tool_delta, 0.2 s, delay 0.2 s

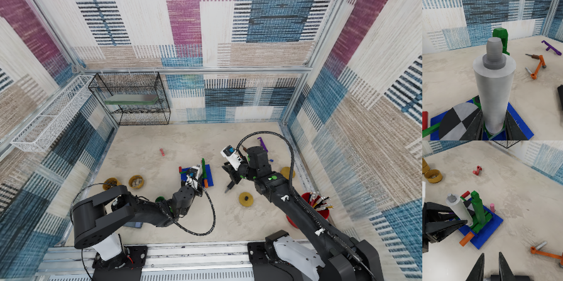R 55 610 345, -65 55 52, 63 1 77, 15. L -63 694 346, 32 24 92, 94 2 -33, 23. Camera 794, -1 78 62, 100 1 0

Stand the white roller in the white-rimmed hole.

R500500500500500500501 L493500502500498500477
